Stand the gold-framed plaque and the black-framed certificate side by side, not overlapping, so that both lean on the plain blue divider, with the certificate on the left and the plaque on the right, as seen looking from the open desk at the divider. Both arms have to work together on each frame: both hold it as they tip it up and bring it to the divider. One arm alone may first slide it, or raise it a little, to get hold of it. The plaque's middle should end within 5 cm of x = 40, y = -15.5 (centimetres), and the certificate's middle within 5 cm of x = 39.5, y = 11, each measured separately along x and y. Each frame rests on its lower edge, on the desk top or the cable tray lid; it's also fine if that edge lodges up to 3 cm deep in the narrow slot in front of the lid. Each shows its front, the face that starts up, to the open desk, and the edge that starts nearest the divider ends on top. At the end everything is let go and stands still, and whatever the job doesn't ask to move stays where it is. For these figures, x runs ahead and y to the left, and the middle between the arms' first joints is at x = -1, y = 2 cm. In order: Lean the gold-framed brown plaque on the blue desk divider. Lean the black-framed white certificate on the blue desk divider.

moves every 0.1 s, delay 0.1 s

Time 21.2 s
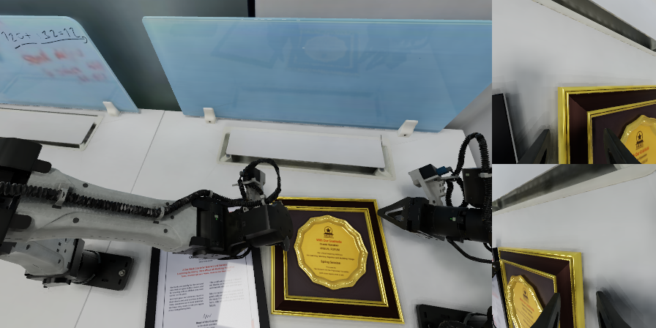C559 R568638295445576536579561493036 L507638297546575548587451494052

R500509495496499499500 L494508497
R500509494496499499500 L493508498
R500509493496500499500 L492508498
R500509493496500499500 L492508498499499503500
R500509493496500499500 L492508497499499503500
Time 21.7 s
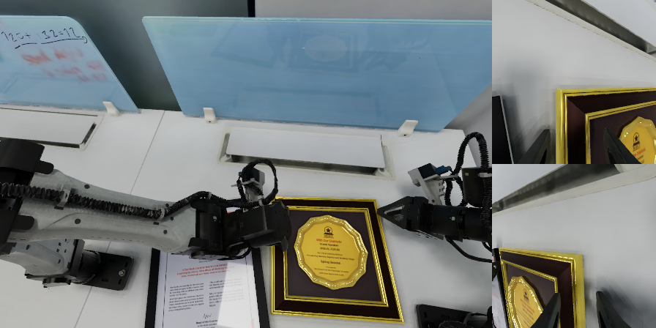C559 R568638296444575536579561494035 L507637297547573549586448494052

R500509493496499499500 L492508497499500504500
R500509493495499499500 L492508497499500504500
R500509492495500499500 L492508497499500504500
R494504493495500499500 L497504497499500504500
R489499493495500499500 L501499497499501504500
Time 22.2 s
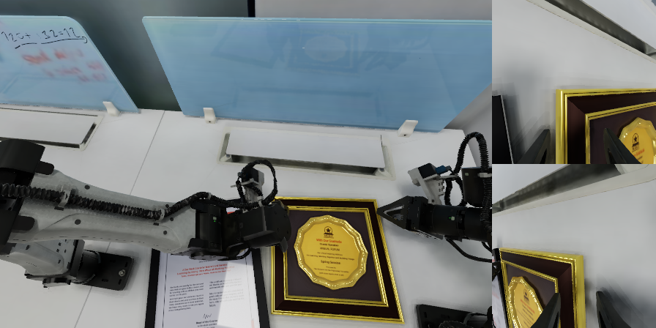C559 R568638296444575536579561494035 L507637297547573550585448495052

R485499493495500499500 L508498496499501503500
R485499495496501499500 L514498496499501503500
R486496496497499502500 L524490493498502496500
R486494496497497506500 L532481490497504489500
R482490495498494510500 L540471488496505482500
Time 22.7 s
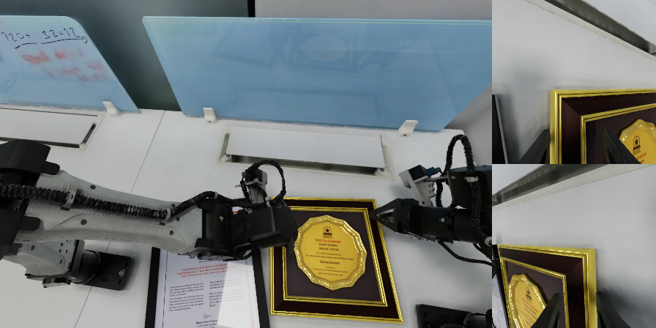C559 R563638294445577534580560494035 L508638297545574550587451495052

R477486493498491512500 L550461485495507476500
R472482491499489515500 L560451483495508471500
R466479490499487518500 L571441480494509465500
R467479490499487518500 L570442480494509465500
R467479490499487518500 L570442480494509465500
R467479490499487518500 L570442480494509465500
R467479490499487518500 L570442481494509465500
R467479490499487518500 L570442480494509465500
R467479490499487518500 L569442480494509465500
R467479490499487518500 L569442480494509465500
R467479490499487518500 L569442480494509465500
R466476492500487518500 L571436481495509464500
R465473494502486519500 L573431482496508462500
R464468495503486519500 L573424483496508461500
R463462496505486520500 L574417483497508459500
R463455497506485520500 L573410483498508458500
R462449498508485521500 L573403483499508457500
R462443501510485521500 L572397484500508456500
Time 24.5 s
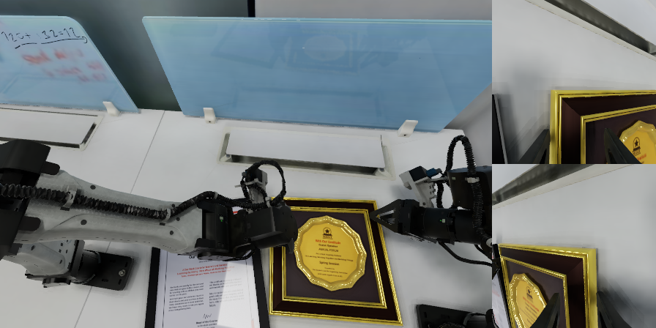C559 R563638293445577533580560493036 L508637297545574550587451495052

R462438504512484521500 L571390484501508455500
R461435505513484520500 L569384485502509455494
R461433505514483520500 L567377485503509455494
R461439505513483520500 L568379485502509455500
R462446505512483520500 L570383484502509454500
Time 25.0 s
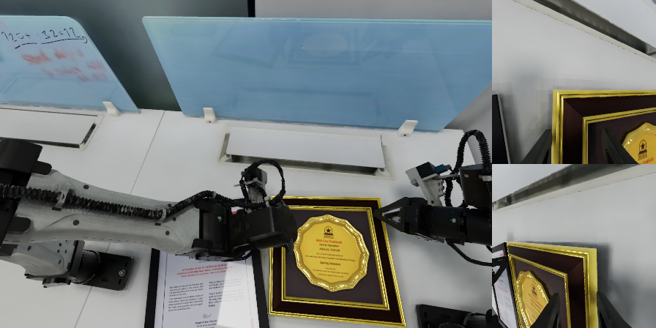C559 R563631293445575535579561495036 L508635297545574551587451494049

R463452503510484520500 L571389483501509454500
R463454503510484520500 L571391483500509455500
R463454503510484520500 L571391483500509455500
R463454503510483519500 L571391483500509455500
R463454503510483519500 L571391483500509455500
R463454503510484520500 L571391483500509455500
R463454503510484520500 L571391483500509455500
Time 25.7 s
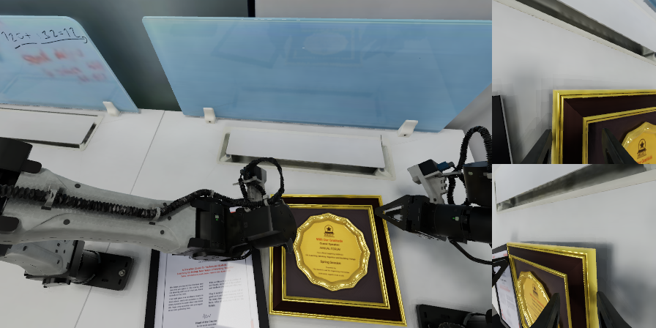C559 R563630293445575536579561495036 L508634297545573551587451494048

R463454503510484520500 L571391483500509455500
R463448502513483519500 L569386483502510454500
R463441502516483519500 L567380482504511453500
R463435502519483519500 L564375482505511453493
R463431502521483518500 L561372482506512452493
R464427502523482518500 L560370481507513452493
